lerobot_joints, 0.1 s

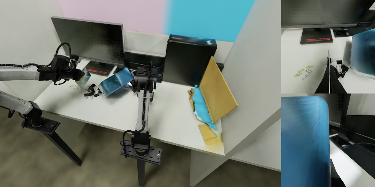R joints 9 129 51 67 -51 -8, 445 -110 54, 49 86 -13, 87 -50 -2, 2. L joints -29 69 39 -8 -13 -16, 329 172 151, 79 -18 -59, -16 -98 8, 2. Camera -280 -387 767, 65 18 -74, 26 -96 0
{"right_j1.pos": 8.8, "right_j2.pos": 129.5, "right_j3.pos": 50.7, "right_j4.pos": 66.6, "right_j5.pos": -51.0, "right_j6.pos": -8.4, "right_grip.pos": 3, "left_j1.pos": -28.8, "left_j2.pos": 68.8, "left_j3.pos": 39.2, "left_j4.pos": -8.0, "left_j5.pos": -13.2, "left_j6.pos": -15.5, "left_grip.pos": 3}

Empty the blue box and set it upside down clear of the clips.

{"right_j1.pos": 8.8, "right_j2.pos": 129.5, "right_j3.pos": 50.7, "right_j4.pos": 66.6, "right_j5.pos": -51.0, "right_j6.pos": -8.4, "right_grip.pos": 0, "left_j1.pos": -28.8, "left_j2.pos": 69.3, "left_j3.pos": 39.3, "left_j4.pos": -8.3, "left_j5.pos": -13.0, "left_j6.pos": -15.0, "left_grip.pos": 0}
